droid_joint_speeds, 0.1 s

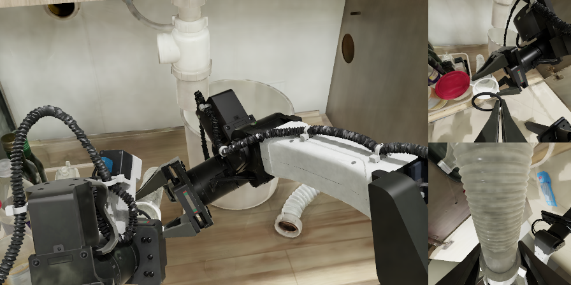R joints 23 96 73 -38 -67 71, 274 116 262, -19 92 -33, -57 -38 -73, 55. L joints 1 37 51 -49 25 4, 218 106 305, 76 -40 -52, -35 -92 19, 4. Camera -162 88 772, 74 -13 -65, -17 -98 0

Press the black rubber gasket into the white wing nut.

[0.00, 0.00, -0.01, 0.00, 0.00, 0.00, 0.85, 0.00, 0.00, 0.00, -0.01, 0.00, 0.00, 1.00]
